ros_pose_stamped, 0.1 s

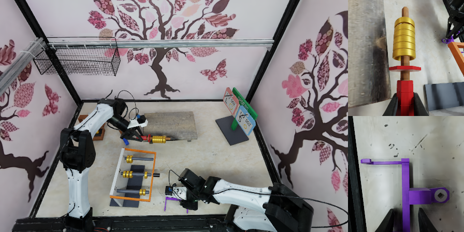R 106 -95 16, 5 42 -90, 99 -13 0, 34. L 370 101 133, -23 -70 -68, -97 13 20, 20. Camera -124 -51 889, 64 -2 -77, -2 -100 0
right_pose: {position: {x: 0.1061, y: -0.0954, z: 0.0164}, orientation: {x: -0.734, y: -0.643, z: -0.163, w: 0.145}}
right_gripper: {position: 0.0343}
left_pose: {position: {x: 0.3705, y: 0.1008, z: 0.1328}, orientation: {x: 0.634, y: -0.662, z: 0.187, w: 0.354}}
left_gripper: {position: 0.0199}

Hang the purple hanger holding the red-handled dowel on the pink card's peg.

right_pose: {position: {x: 0.1062, y: -0.0953, z: 0.0165}, orientation: {x: -0.734, y: -0.643, z: -0.163, w: 0.146}}
right_gripper: {position: 0.0299}
left_gripper: {position: 0.0000}
